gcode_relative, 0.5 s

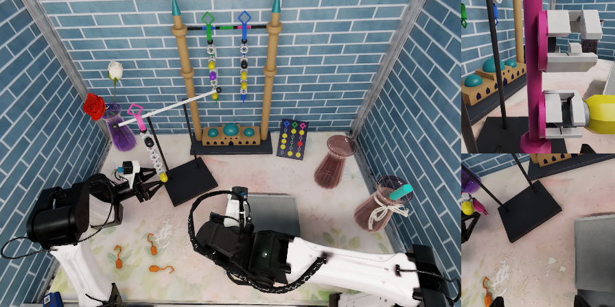R 204 4 245, 78 28 -55, 7 -92 -37, 50. L 408 238 147, 48 -88 0, -88 -48 2, 55. Camera -89 -39 847, 65 3 -76, 1 -100 -3

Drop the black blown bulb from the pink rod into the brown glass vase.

T1 G91 G1 X33.8 Y37.9 Z35.4 A8.5 B-7.2 C0.9 S50.5
T2 G91 G1 X1.5 Y-8.6 Z0.1 A0.2 B-0.1 C-0.9 S55.0
